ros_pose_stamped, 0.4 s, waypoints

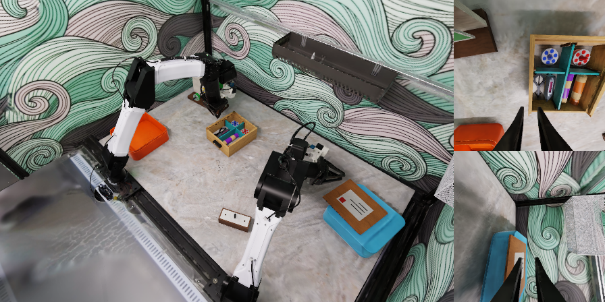R 522 -307 103, 56 -83 -10, -3 -14 99, 21. L 443 221 111, 9 -1 -100, -6 -100 0, 23. Camera -96 -360 821, 46 44 -77, 69 -72 0
right_pose: {position: {x: 0.5219, y: -0.3067, z: 0.1027}, orientation: {x: 0.718, y: 0.180, z: 0.228, w: 0.632}}
right_gripper: {position: 0.0213}
left_pose: {position: {x: 0.4428, y: 0.2206, z: 0.1110}, orientation: {x: 0.998, y: -0.031, z: 0.047, w: 0.001}}
left_gripper: {position: 0.0233}

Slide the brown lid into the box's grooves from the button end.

right_pose: {position: {x: 0.5266, y: -0.3015, z: 0.0786}, orientation: {x: 0.680, y: 0.186, z: 0.201, w: 0.680}}
right_gripper: {position: 0.0226}
left_pose: {position: {x: 0.4439, y: 0.2205, z: 0.1095}, orientation: {x: 0.998, y: -0.031, z: 0.047, w: 0.004}}
left_gripper: {position: 0.0243}
